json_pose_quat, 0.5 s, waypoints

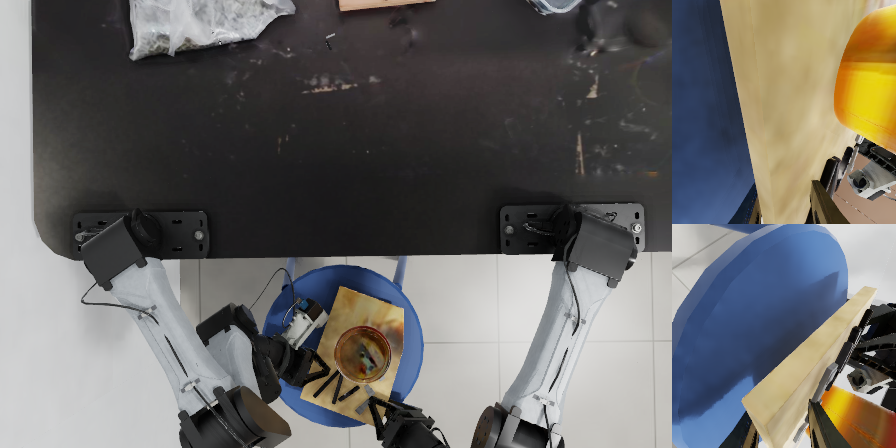R -318 -40 -243, 45 61 -65, 25 61 75, 34. L -252 72 -248, -34 -66 -67, -22 -64 74, 34. Camera 6 -18 874, 1 5 -100, -2 -100 -5
{"right": {"position": [-0.318, -0.040, -0.243], "rotation": [0.161, 0.214, 0.882, 0.387], "gripper": 0.034}, "left": {"position": [-0.252, 0.072, -0.248], "rotation": [0.388, 0.898, -0.172, -0.116], "gripper": 0.034}}

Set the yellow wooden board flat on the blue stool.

{"right": {"position": [-0.316, -0.038, -0.262], "rotation": [0.152, 0.218, 0.883, 0.387], "gripper": 0.024}, "left": {"position": [-0.247, 0.079, -0.264], "rotation": [0.373, 0.901, -0.180, -0.129], "gripper": 0.024}}
